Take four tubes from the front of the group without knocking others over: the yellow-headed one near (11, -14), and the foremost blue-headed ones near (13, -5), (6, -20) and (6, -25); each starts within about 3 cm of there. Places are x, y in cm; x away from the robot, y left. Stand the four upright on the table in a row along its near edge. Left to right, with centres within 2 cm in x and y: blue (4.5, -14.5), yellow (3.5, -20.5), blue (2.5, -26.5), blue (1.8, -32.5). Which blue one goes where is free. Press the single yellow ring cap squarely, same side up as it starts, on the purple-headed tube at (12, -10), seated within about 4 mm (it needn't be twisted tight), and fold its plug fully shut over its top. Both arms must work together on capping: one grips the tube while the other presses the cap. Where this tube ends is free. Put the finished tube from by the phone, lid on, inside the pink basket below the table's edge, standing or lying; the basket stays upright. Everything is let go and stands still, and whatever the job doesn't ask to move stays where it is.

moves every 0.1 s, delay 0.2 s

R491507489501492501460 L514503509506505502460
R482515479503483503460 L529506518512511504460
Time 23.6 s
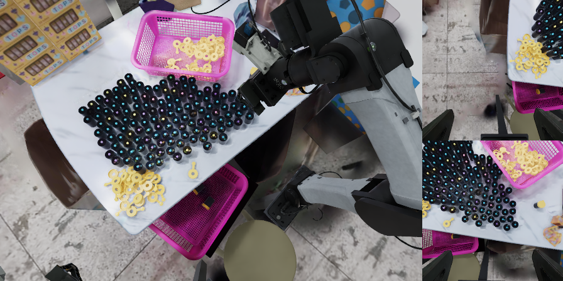C572 R522613322463587533566500575092 L429615221467589530569500573092

R470529471503476504460 L546513527518517506467
R463538465503472504460 L556516534521521508485
R460547463501471502460 L560523536521523506493
R460551464500471501479 L559529537520523504500
R460554465499471500500 L555531535518521504500
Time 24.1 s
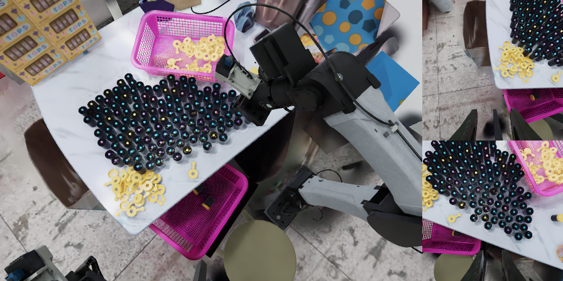C572 R511628313455586523544499590002 L444623233466577554583497556039

R460557465498471499500 L552532532516519505500
R460558464497471499500 L551531531516519505500
R460558463497471499500 L549532531516518506500
R462556463498471501500 L543542531513516504500
R463556463499471502500 L538553531509514503500
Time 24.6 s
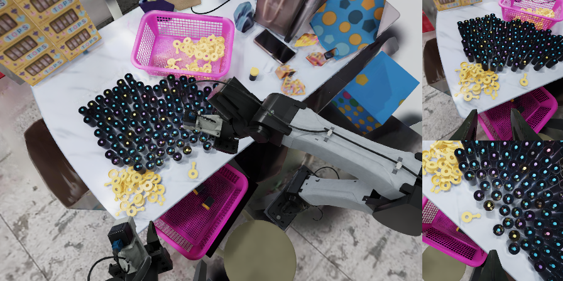C572 R494654300452587503508501600000 L466637250482554582597497523039

R473552472498478501500 L523554524503508502500
R481546480498484500500 L511551517499503501500
R490532494499496500500 L502535510
R495523501500504498500 L500522505
R498511502500505499500 L499508503
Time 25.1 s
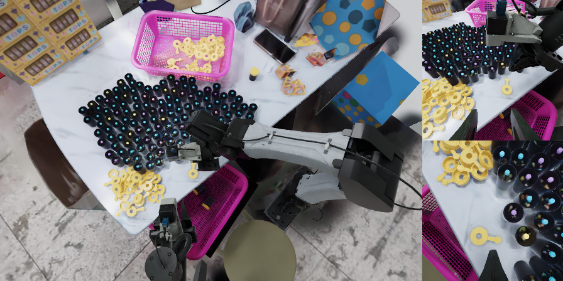C572 R484676291452587491484502599000 L476657261492547588600499509039

R498505502500504499500 L500503501
R497501501
R496500500 L500498501
R496500500 L501498501
R496499500 L501498501
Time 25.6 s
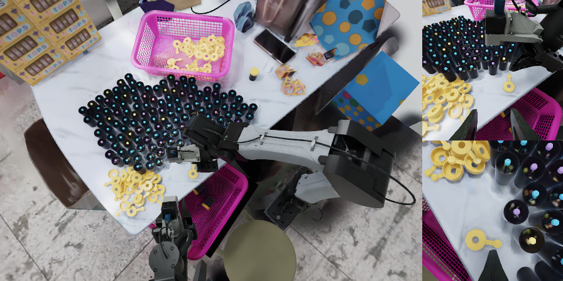C572 R484678292454588492487502599000 L476659262492547588600500510039

R496499499 L501498501
R496499499 L501498501
R496499500 L501498501
R496499499
R496499499
R496499499
R496499500
R496499499
R496499500
R496499500
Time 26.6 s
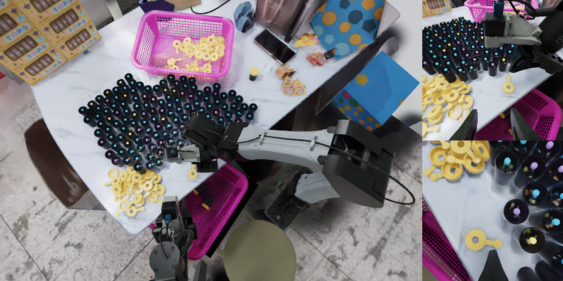C572 R484679292454588492488502599000 L476659262491546588600499510039

R496499500
R496499500
R496499500
R497499500
R498498500
R499498501
R499498501
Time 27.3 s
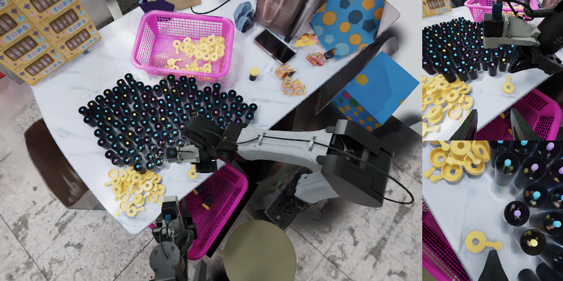C572 R484679292454588492488502599000 L476659262491546588600499510039

R499498501
R499498501
R497503501
R495509501
R494517500
R495524499
R498525498
R500524497
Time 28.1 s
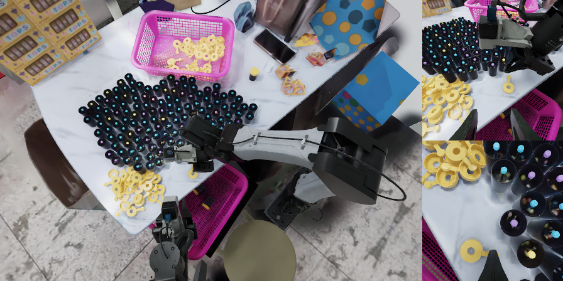C572 R480682293451587493488501599000 L476659262491546588600499510039

R501517497
R502512498
R510504501499499500500
R516498504500498502500
R521497503500497502500
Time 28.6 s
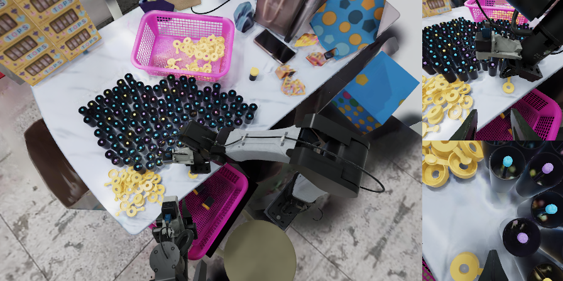C572 R479688292452588493488501599000 L476659262491546588600499510039

R521494502500497502500
R519494497500497502500
R518495493500497502500
R516496491500497502500
R513496492
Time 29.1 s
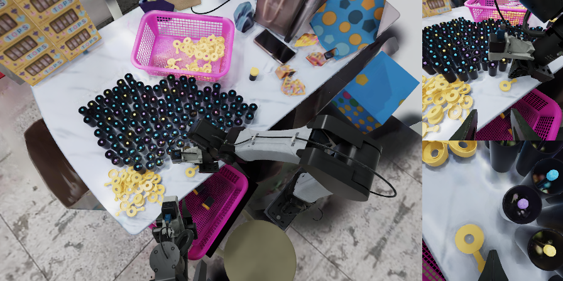C572 R486688293452588493487501599000 L476659262491546588600499510039

R506482496500498503500
R500468500500498504500
R504466497498492517500
R504466496497487531500
R511477489495484532500
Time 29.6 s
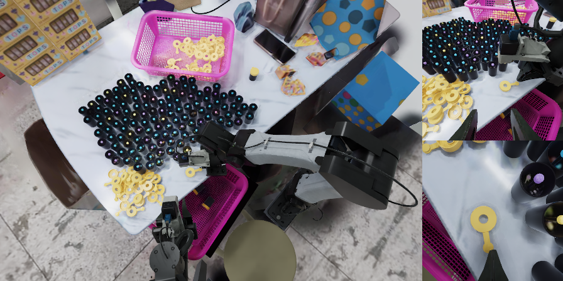C572 R490683291450586492487502599000 L476659262491546588600499510039

R515489480493482527500
R510493480494484520500
R507493482495486515500
R503495485496491509500
R502499488496495504500
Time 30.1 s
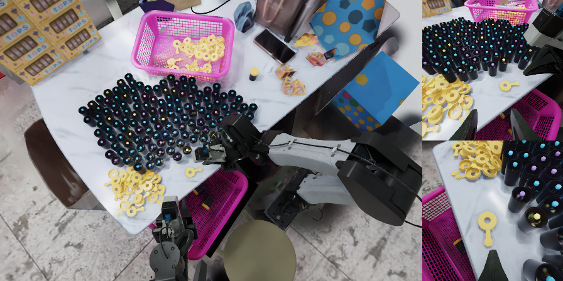C572 R494679290426565480475501597000 L476659262491546588600499510039

R502502491496497501500
R502501494497498500500
R503501495
R502500496
R502500496
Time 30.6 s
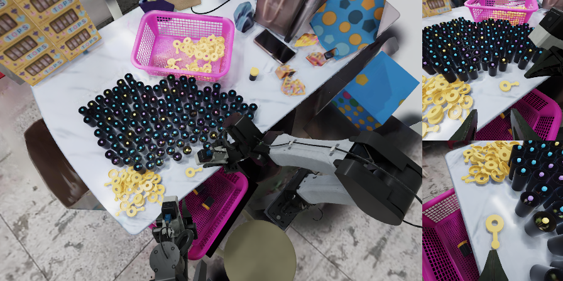C572 R494679289425563477473502596000 L476659262491546588600499510039

R502500496
R502500496
R502500496
R502500496
R502500497
R502501497
R502501498
R502501498
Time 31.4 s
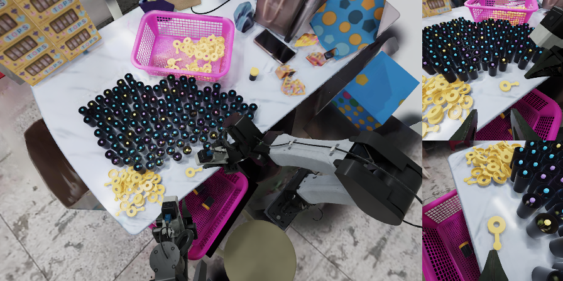C572 R493678288425561476471503596000 L476659262491546588600499510039

R502501498
R502501498
R502502499
R502501499
R502501498
R502501498
R502501499
R502501499
R502501499
R502501499
R501501499
R501501498
R497504498500501500540
R492507498500502500540
R486512498500504500526
R482517498499506499505
R481520499499508498500
R482522500498509497500
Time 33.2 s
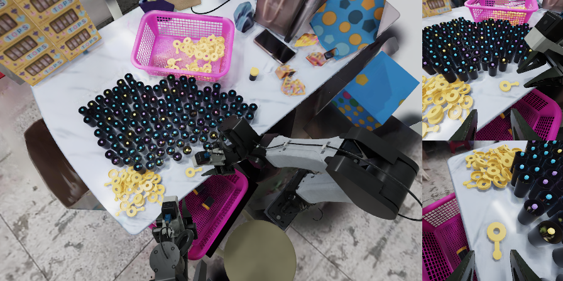C572 R489680287423559476471501596044 L476659262491546588600500510039

R483518502499509497500
R484513504499509497500
R489509504500508498500
R493507505500506498500
R495504505501505499500
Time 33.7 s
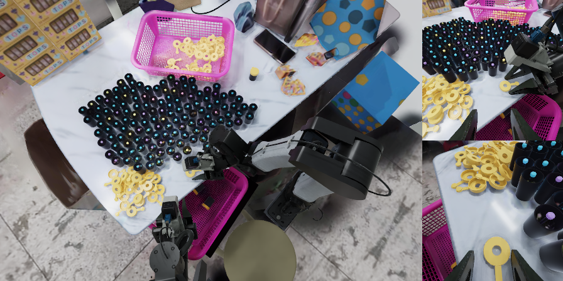C572 R482687285422560480477503597044 L476659262491546588600500510039

R496502505501504499500
R496501504501503499500
R497500504502503500500
R497500504502502500500
R497501504
